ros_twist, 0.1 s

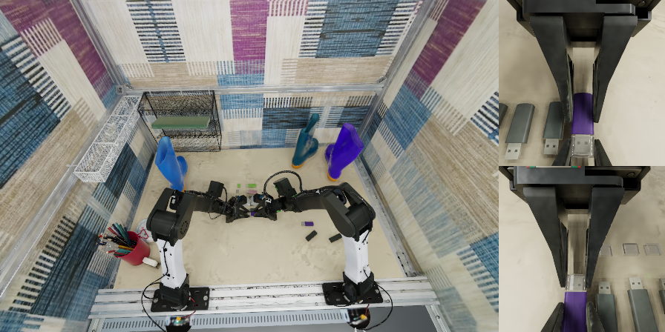R 319 24 31, 0 83 -56, 100 -1 -2, 19. L 320 63 27, -1 -86 -51, -100 0 1, 17. Camera -120 53 896, 64 -1 -77, -3 -100 -1

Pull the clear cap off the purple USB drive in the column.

right_twist: {linear: {x: 0.006, y: 0.001, z: -0.025}, angular: {x: 0.00, y: 0.00, z: 0.00}}
right_gripper: {position: 0.004}
left_twist: {linear: {x: -0.005, y: 0.070, z: -0.011}, angular: {x: 0.00, y: 0.00, z: 0.00}}
left_gripper: {position: 0.006}
